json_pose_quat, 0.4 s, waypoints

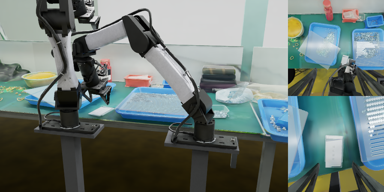R 187 196 59, 37 -10 -92, -22 -98 2, 76. L 270 274 324, 47 1 -88, -1 -100 -1, 92. Camera -807 -226 418, 93 22 -30, 23 -97 0
{"right": {"position": [0.187, 0.196, 0.059], "rotation": [0.031, 0.975, -0.105, 0.191], "gripper": 0.076}, "left": {"position": [0.270, 0.274, 0.324], "rotation": [0.005, -0.970, 0.005, -0.245], "gripper": 0.092}}

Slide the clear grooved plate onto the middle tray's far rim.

{"right": {"position": [0.187, 0.193, 0.077], "rotation": [0.019, 0.976, -0.108, 0.190]}, "left": {"rotation": [0.005, -0.969, 0.005, -0.245]}}
